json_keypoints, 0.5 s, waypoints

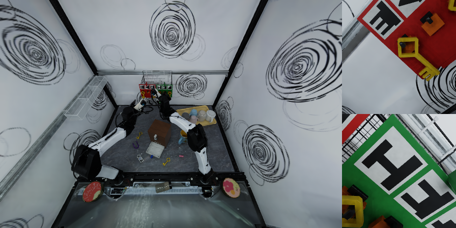R 559 -12 342, 100 2 -1, 2 -71 71, 26. L 463 191 329, 100 -1 -2, -3 -69 -72, 46. Camera -121 -57 892, 64 -1 -77, -1 -100 1
{"right": {"points": [438.6, -14.5, 343.0, 558.0, 4.4, 325.5, 559.1, -27.9, 357.9]}, "left": {"points": [343.2, 192.6, 332.1, 462.3, 168.0, 305.5, 464.0, 213.8, 353.4]}}

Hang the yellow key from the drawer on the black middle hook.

{"right": {"points": [442.6, -15.2, 335.8, 562.1, 0.0, 322.1, 563.0, -24.5, 346.7]}, "left": {"points": [343.2, 192.6, 331.4, 462.1, 168.0, 304.0, 464.1, 213.8, 352.1]}}
